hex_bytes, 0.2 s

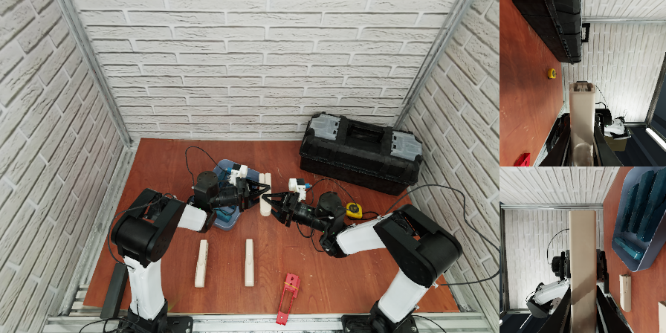R 58 689 447, -91 0 40, 0 100 0, 28. L 56 690 483, 98 0 19, 0 -100 1, 25. Camera 877, 1 77 64, 100 -1 0

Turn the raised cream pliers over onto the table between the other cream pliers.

8008008008007FF7F97038097FA7F880680E7FFFFF
